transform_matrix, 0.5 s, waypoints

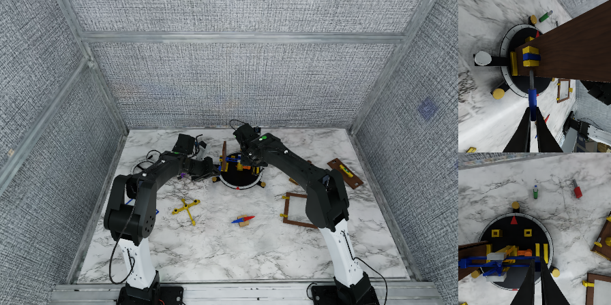R 471 -45 111, 50 -7 -87, -14 -99 1, 8. L 414 104 101, 24 -68 -69, -9 -72 69, 10. Camera -119 60 885, 63 0 -78, -1 -100 0
right matrix: 0.858 -0.136 0.495 0.471 -0.114 -0.991 -0.075 -0.045 0.501 0.007 -0.866 0.111; gripper: 0.008
left matrix: 0.967 -0.090 0.240 0.414 0.103 -0.721 -0.685 0.104 0.235 0.687 -0.688 0.101; gripper: 0.010

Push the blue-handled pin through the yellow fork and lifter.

right matrix: 0.858 -0.137 0.495 0.471 -0.115 -0.991 -0.074 -0.045 0.501 0.006 -0.866 0.111; gripper: 0.000
left matrix: 0.966 -0.082 0.246 0.417 0.112 -0.722 -0.682 0.107 0.234 0.687 -0.688 0.101; gripper: 0.000
